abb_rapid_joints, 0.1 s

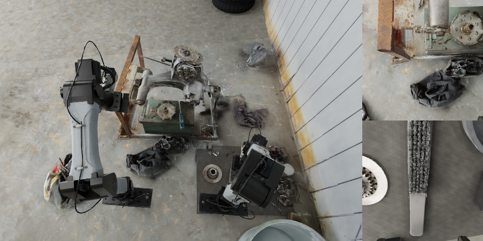R joints -28 84 32 -37 2 -18, 169 -305 187, 0 -3 -100, -17 -98 3, 60. L joints 13 78 99 -83 7 12, 280 252 514, 48 -2 -88, -2 -100 1, 92. Camera -126 -18 1110, 51 2 -86, 8 -100 2
T_ROB_R: MoveAbsJ [-28.0,84.4,31.8,-36.6,1.7,-17.9], vmax, fine, tool0;
T_ROB_R: g_MoveTo 59.6;
T_ROB_L: MoveAbsJ [12.6,77.5,99.1,-83.5,7.0,12.1], vmax, fine, tool0;
T_ROB_L: g_MoveTo 92.2;

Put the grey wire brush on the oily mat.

T_ROB_R: MoveAbsJ [-27.5,83.5,32.2,-36.8,1.4,-17.0], vmax, fine, tool0;
T_ROB_R: g_MoveTo 60.3;
